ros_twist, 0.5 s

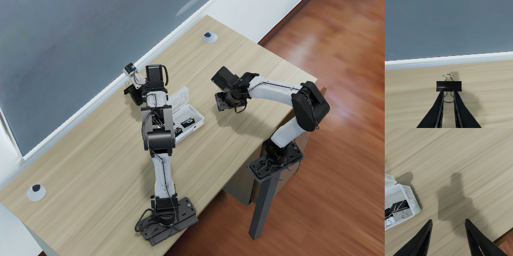R 261 -175 100, 43 -10 -90, -25 -97 -1, 60. L 480 110 127, 78 21 -59, 26 -97 0, 19. Camera -615 488 1553, 48 -28 -83, -50 -86 0

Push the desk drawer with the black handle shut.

right_twist: {linear: {x: -0.128, y: -0.232, z: -0.033}, angular: {x: 0.52, y: 0.17, z: -0.63}}
right_gripper: {position: 0.059}
left_twist: {linear: {x: -0.191, y: -0.111, z: 0.143}, angular: {x: -0.02, y: 0.11, z: -0.11}}
left_gripper: {position: 0.000}
